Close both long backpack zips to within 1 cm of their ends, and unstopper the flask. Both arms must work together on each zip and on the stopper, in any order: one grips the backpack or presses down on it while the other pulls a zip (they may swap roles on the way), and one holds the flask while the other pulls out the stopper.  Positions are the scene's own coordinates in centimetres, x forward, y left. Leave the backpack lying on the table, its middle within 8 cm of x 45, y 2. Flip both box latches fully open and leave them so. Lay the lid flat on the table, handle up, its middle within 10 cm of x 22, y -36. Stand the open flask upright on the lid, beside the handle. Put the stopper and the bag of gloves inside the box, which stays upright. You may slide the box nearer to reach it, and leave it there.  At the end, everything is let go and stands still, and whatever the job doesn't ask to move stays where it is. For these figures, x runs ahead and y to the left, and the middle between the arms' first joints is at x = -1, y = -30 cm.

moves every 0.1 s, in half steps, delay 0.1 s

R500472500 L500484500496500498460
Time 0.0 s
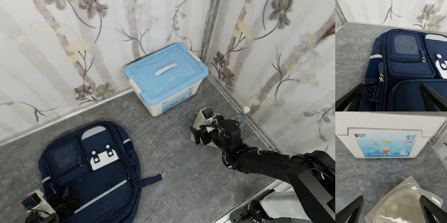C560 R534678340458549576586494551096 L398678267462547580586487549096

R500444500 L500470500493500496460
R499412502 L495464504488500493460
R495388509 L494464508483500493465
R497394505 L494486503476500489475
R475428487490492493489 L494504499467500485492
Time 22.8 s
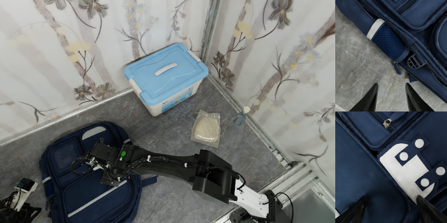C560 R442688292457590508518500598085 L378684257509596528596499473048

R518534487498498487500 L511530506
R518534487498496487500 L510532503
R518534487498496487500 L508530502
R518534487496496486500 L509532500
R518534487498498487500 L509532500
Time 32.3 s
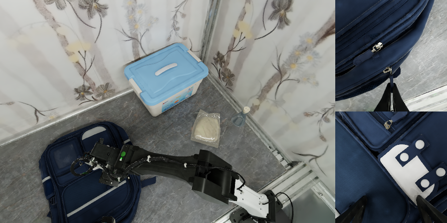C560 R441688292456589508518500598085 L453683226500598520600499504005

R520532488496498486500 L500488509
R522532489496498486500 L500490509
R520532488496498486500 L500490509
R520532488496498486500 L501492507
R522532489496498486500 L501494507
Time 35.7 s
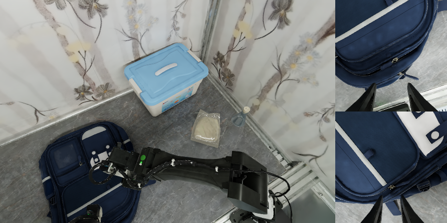C560 R464680282465594500514505599031 L445670235496597524599501511065

R514416469501496528500 L465504547501506498511
R498426453502494526500 L467502553505506498505
R488436441503494524500 L462504559506506497500
R495444425502492522500 L447506569506502497500
R490440447502498522500 L461506556505504498500
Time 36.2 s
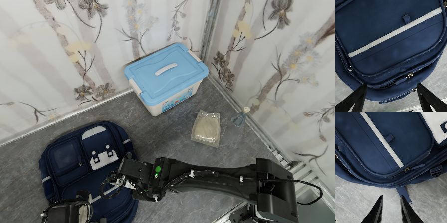C560 R471677271462593497507506600031 L435671245495597523599502513085

R483438452505500521500 L463506555506506497500
R475440450505502521500 L460506558506504497500
R473448436506500519500 L446510571506502497500
R476448448504500518500 L462510554505502498500
R474452452504502518500 L462510554506504497500
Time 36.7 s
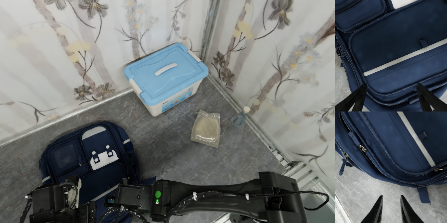C560 R471677256462593495499505600031 L425672256495597524599502514085

R470456450505504516500 L456510556506504497500
R467462439505504516500 L442514569508502498500
R466460450502502517500 L459514551505502498500
R460460456502504517500 L462518550506502497500
R456458460502506517500 L457520554506502497500
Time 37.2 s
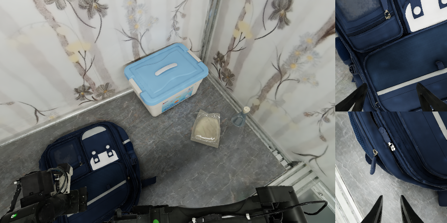C560 R471679243464593496494502600031 L416674265494596527599502515085

R451456451501504519500 L444528565507500495500
R461458459499504518500 L457524550506500497500
R467456482499506518500 L470536538505502496500
R467450503499508518500 L481542531505502496500
R467450507499508518500 L480550533505502496500
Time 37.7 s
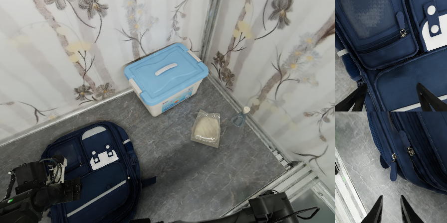C560 R469680235463593497491500600031 L407679274494596529599502516085

R466450509498508517500 L485540524505502496500
R467450507498508517500 L491534516505502496500
R472456505499506515500 L496530512505502496500
R484470505499504511500 L501538507
R493480505499504506500 L503542499
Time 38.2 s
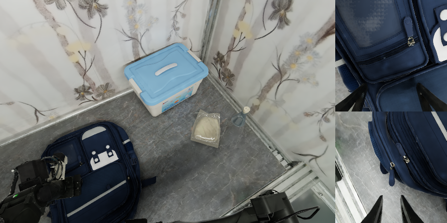C560 R466677235459591498494500600031 L405684277493595531599501516085

R495482504499502506500 L505544496
R496482503 L506542494
R497484501 L506546494
R498488499 L506548492497502494500
R500494500 L505550491496500495500
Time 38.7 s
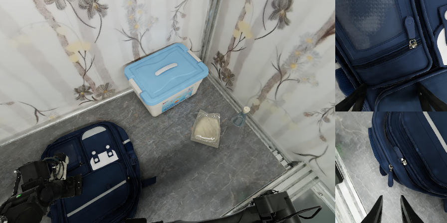C560 R465674236456590498495500600031 L404686278494594532599501516085

L505550491496500495500
R502504501 L506548489494500494500
L506548489493500496500
L507548488493500496500
R503504499 L507548488493500496500
L507548488493500496500
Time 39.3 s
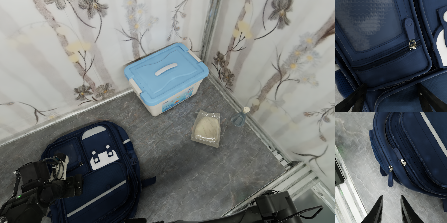C560 R465674236456590498495500600031 L405686279494594534599500516085

L507546488491500495500
L507546488491500495500
L507546488491502495500
L507546488491502495500
L507546488491500495500
R494514499 L507546488491500495500
R486524497 L507546488491500495500
R477534497 L507546488491500495500
R475546496500502496500 L507546488491500495500
R474550497 L507546488491500495500
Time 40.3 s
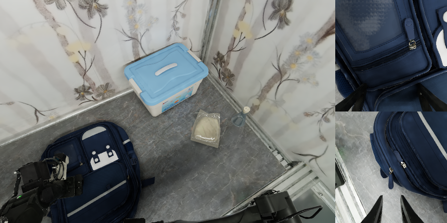C560 R463675235455589498495500600031 L405687279494594534599500516085

R477542497 L507546488491500495500
R477530497 L507546488491500495500
R476524498 L507546488491502495500
R478528499 L507546488491502495500
R480530499 L507546488491500495500
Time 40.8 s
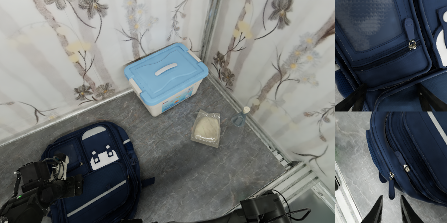C560 R461680235456590498495500600031 L405687279494594534599500516085

R482530499 L507546488491500495500
R482530499 L507546488491500495500
R485524499498502499495 L507546488491500495500
R488520501498502499495 L507546488491500495500
R490518501499502497490 L507546488491500495500
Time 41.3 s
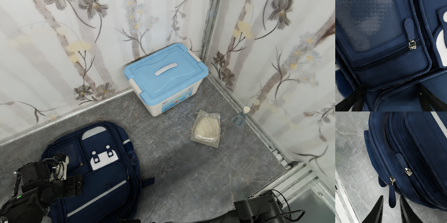C560 R459682235456590498495500600028 L405687279494594534599500516085

R493520501499502497490 L507546488491502495500
R494520499500502496490 L507546488491502495500
R494520499500502496491 L507546488491500495500
R496518500499500497492 L507546488491500495500
R498512499501500498494 L507546488491500495500
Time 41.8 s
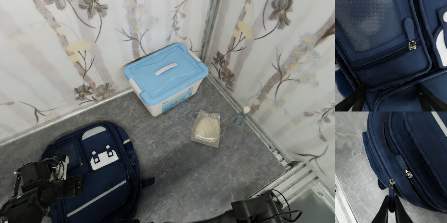C560 R458683235456590498496500600011 L405687279494594534599500516085

R500510500501500498495 L507546488491500495500
R500510500501500498495 L507546488491500495500
R500508500501500498495 L507546488491500495500
R502508501501500498505 L507546488491502495500
R502508501 L507546488491502495500
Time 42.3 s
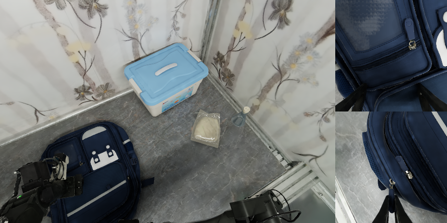C560 R458683235456590498496500600010 L404687279494594534599500516085

R502508501 L508546486491500495500
R502508501 L508546486491500495500
R502508501 L508546486491500495500
R504508502 L508546486491500495500
R504508502 L508546486491500495500
R504508500 L508546486491500495500
R514506508 L508558486491500495500
R523506512 L508570486491502495500
R542516523 L508570486491502495500
R559524534 L507568483489500494500
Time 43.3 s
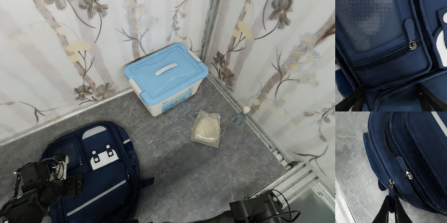C560 R457683235454589498496500600011 L404687279494593536599500516085

R575536547501496498500 L508568481487500495500
R573542555501492498500 L507568479487500495500
R564544562502488505500 L507568479487500495500
R550542568502486508500 L509568475485500494500
R539536571502484513500 L512568470483500493500
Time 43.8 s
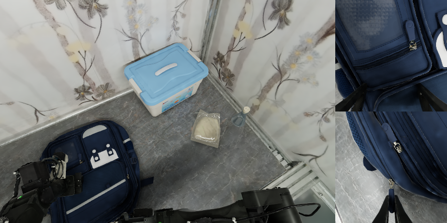C560 R468690244452588496495502600010 L404687281494592538599500516085

R529524564499478518500 L513568468483500493500
R519500558499474522505 L513568468481500492500
R513482559500472525500 L513568468481500492500
R515480569503476520500 L514568466481500492500
R516480579505480516500 L514568465479500493500
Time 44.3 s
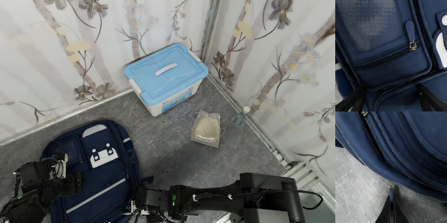C560 R474697257447584489486505599005 L403687282493592540599500516085

R516480584505482512500 L516568461479500493500
R516480584506484510500 L516570457477500492500
R510480578507486508500 L516570457477500492500
R502480572505486507500 L516570457477500492500
R494480567504486505500 L516570457477500492500
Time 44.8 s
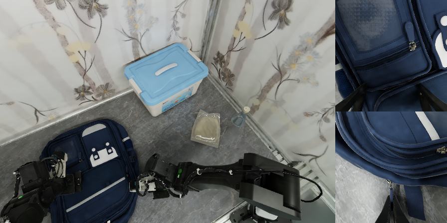C560 R477697275444582487481503598005 L403687282493591541599501516085

R489480571503488504500 L516570457477500492500
R483478575504490505500 L517570455475500491500
R479478577505492507500 L517570455475500491500
R477478576505492507500 L518570453475500491500
R478480575505492507500 L518570453475500491500
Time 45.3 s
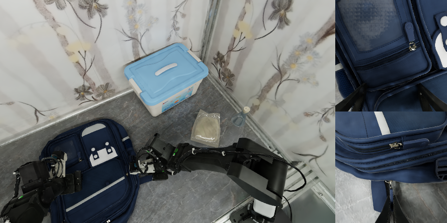C560 R475697290445582485479504598005 L402687283492591541599501516085

R476480574503492506500 L520570454474500489500
R477480572503492506500 L521570452474500489500
R474478570503492506500 L521570452474502489500
R473478563503492506500 L521570452474502489500
R476478544503492506500 L523570453474502489500
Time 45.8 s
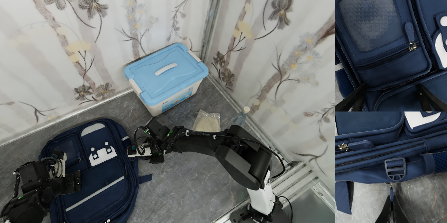C560 R472697306445582485479504598005 L402687283491591541599502517085

R478478533503492506500 L524570451474502489500
R477478526502492505500 L524570451474502489500
R477478526502494505500 L524570451474502489500
R479478523503494506500 L524570451474502489500
R481480515502494508500 L524570451474502489500
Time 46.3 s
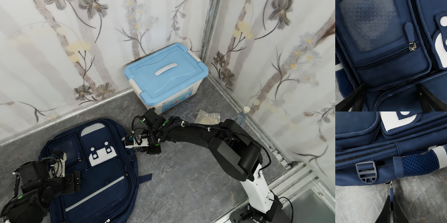C560 R469697314446582485479504598005 L402687283491591542599502517085

R482480513502494508500 L524570451474502489500
R481480515502494508500 L524570451474502489500
R480480516503494506500 L524570451474502489500
R481480515503494506500 L524570451474502489500
R485480508503494506500 L524570451474502489500
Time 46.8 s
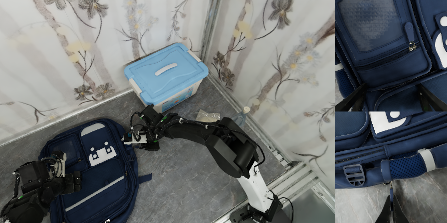C560 R467697317445582485478504598005 L402687283491591542599502517085

R488480501502494505500 L524570451474502489500
R490480497502494505500 L524570451474502489500
R490480497502494505500 L524570451474502489500
R491480495502494505500 L524570451474502489500
R491480495502494505500 L524570451474502489500
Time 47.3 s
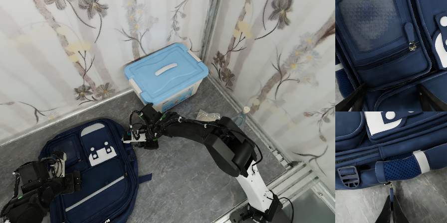C560 R466697318445582485478503598005 L402687283491591542599502517085

R491480495502494505500 L524570451474502489500
R493480496501496507500 L524570451474502489500
R493482496499496506500 L524570451474502489500
R493484496499498506500 L524570451474502489500
R493484496 L524570451474502489500
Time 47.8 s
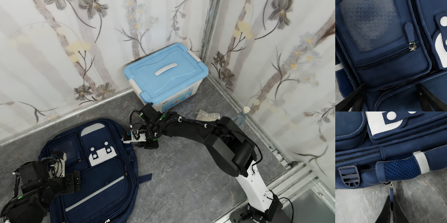C560 R466696319445582485477502597005 L402687283491591542599502517085

R493484496 L524570451474502489500
R495484497 L524570451474502489500
R496486500 L524570451474502489500
R496488500 L524570451474502489500
R496488500 L524570451474502489500
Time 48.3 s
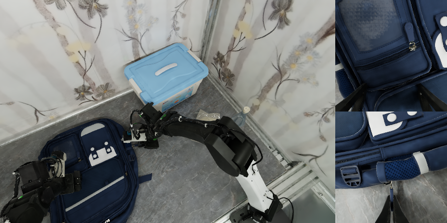C560 R466696319444582484477503597005 L402687283491591542599502517085

R496488500 L524570451474502489500
R496488500 L524570451474502489500
R496490500 L524570451474502489500
R496490500 L524570451474502489500
R496492500 L524570451474502489500
R496494498 L524570451474502489500
R496496498 L524570451474502489500
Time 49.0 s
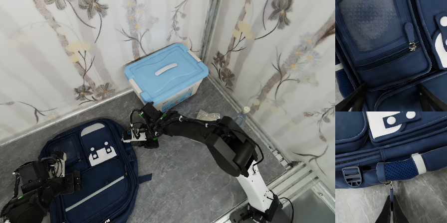C560 R466695319444581484477503597005 L402687283491591542599502517085

L524570451474502489500
L524570451474502489500
L524570451474502489500
R497500501 L524576451474502489500
R496500503 L524582451474502489500
R496500503 L524588451474502489500
R495500504 L524594451474502489500
R494500508 L524592451474502489500
R492500511 L525592450472502489500
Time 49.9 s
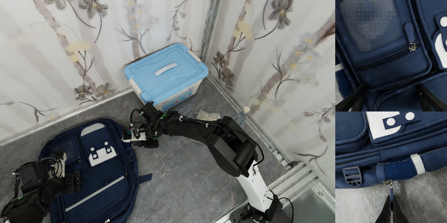C560 R466695319443581485477502597005 L402687283491590542599502517085

R493502510 L525592450472502489500
R495506509 L527592449472502489500
R497510505 L528592447470502488500
R498512504 L528592447470502488500
R498512504 L528592447470502488500
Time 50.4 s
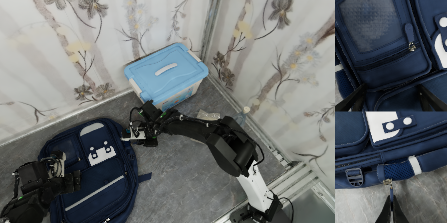C560 R465693320443581485477501597005 L401687283491590543598502518085

R498512504 L528592447470502488500
R498514504 L528592447470504488500
R498514504 L528592447470504488500
R499514502 L529592445470504488500
R500514500 L529592445470504488500
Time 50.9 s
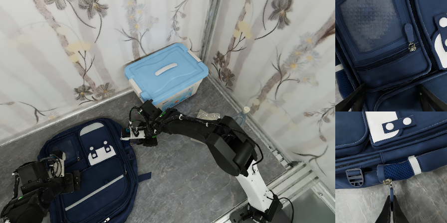C560 R464693320443581485477502597005 L401687284490590543598502518085

R502510501 L530592444470504488500
R502508501 L530592444470504488500
R502506501 L530592444468504487500
L530592444468504487500
L529592445470504488500
L530592444470504488500
L530592444468504487500
R501502498501500498529 L530592444468504487500
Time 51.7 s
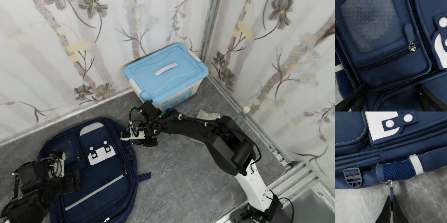C560 R464694320443581484476502597005 L401687284490590543598502518085

R501500498501500498529 L530592444470504488500
R507506499500502496518 L530592444470504488500
R516514495499502490500 L530592444468504487500
R540494494499502486500 L532592445468504487500
R559472495498500483500 L532592445468504487500
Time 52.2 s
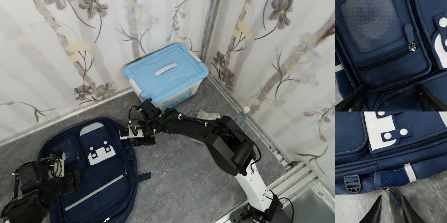C560 R461692321438577485475499597033 L401687284490590543598502518085

R554462468499498481500 L530592444468504487500
R541450440501494480500 L530592444468504487500
R531454426504494480500 L530592444468504487500
R521472411503492477495 L530592444468504487500
R519490406503494474495 L529592445470504488500
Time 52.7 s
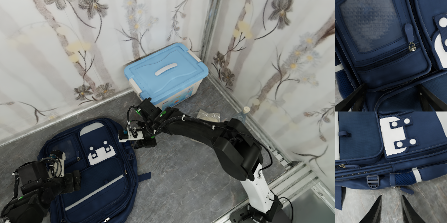C560 R462683314441579482469499595033 L401687284490590543598502518085

R521498409501498473490 L530592444468504487500
R529500441502504476493 L532592445468504487500
R528494444502506479500 L530592444468504487500
R522490442504506480500 L530592444468504487500
R520488429505504478500 L530592444468504487500
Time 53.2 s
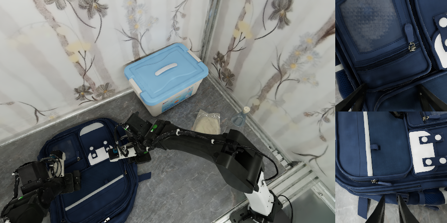C560 R459681298447582478461499592023 L401687284490590543598502518085

R521492441504504480500 L530592444468504487500
R522492442504506480500 L530592444468504487500
R520492445506508480500 L530592444468504487500
R516486436508506481500 L532592445468504487500
R518486450507506483500 L530592444468504487500
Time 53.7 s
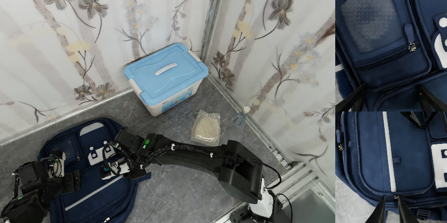C560 R455680283451584476457501590023 L401687284490590543598502518085

R514484449507506483500 L530592444468504487500
R509482453509508484500 L530592444468504487500
R503478445510506485500 L530592444468504487500
R508486456509506487500 L530592444468504487500
R506494455510506485500 L530592444468504487500
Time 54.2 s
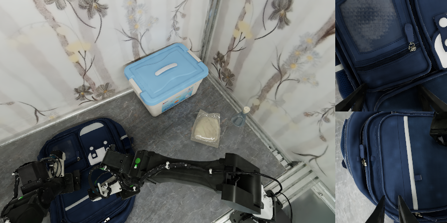C560 R452677267455585475452500588023 L401687284490590543598502518085

R502504458509508482500 L530592444468504487500
R491504450511508483500 L530592444468504487500
R497516464509508482500 L530592444468504487500
R497530467508508477500 L530592444468504487500
R493536478508510477500 L530592444468504487500
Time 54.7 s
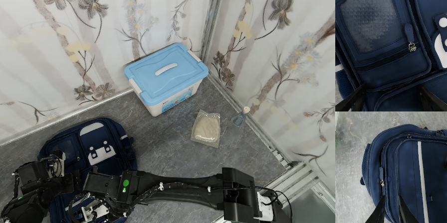C560 R445672253455585474448498586023 L401687284490590543598502518085

R486530483509512480500 L530592444468504487500
R493530483509512480500 L530592444468504487500
R504528488509510480500 L530592444468504487500
R505528498508512481500 L530592444468504487500
R507528508508512481500 L532592445468504487500
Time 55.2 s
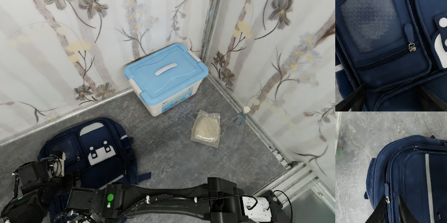C560 R438673246456586474448499585023 L401687284490590543598502518085

R508528511508512481500 L532592445468504487500
R509528509508512481500 L530592444468504487500
R511530508508510481500 L530592444468504487500
R512530507508510481500 L530592444468504487500
R511530508507510483500 L530592444468504487500
